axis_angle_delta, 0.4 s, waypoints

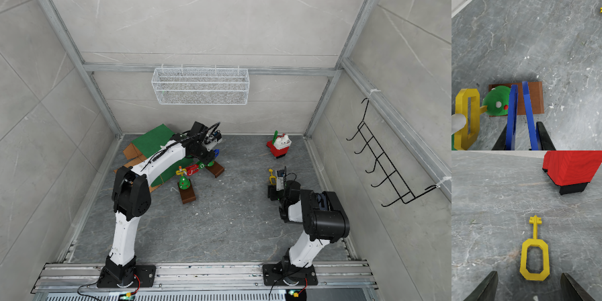R 380 -310 30, 87 10 -48, 12 -99 2, 62. L 460 3 140, 37 -41 -83, -73 -68 1, 25. Camera -124 -42 876, 65 -2 -76, -1 -100 2

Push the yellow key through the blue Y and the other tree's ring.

right position: 0.9 -0.6 2.2; rotation: 0.36 -0.74 -0.57 4.6; gripper: 6.2
left rotation: 0.51 0.63 -0.59 0.1; gripper: 1.2
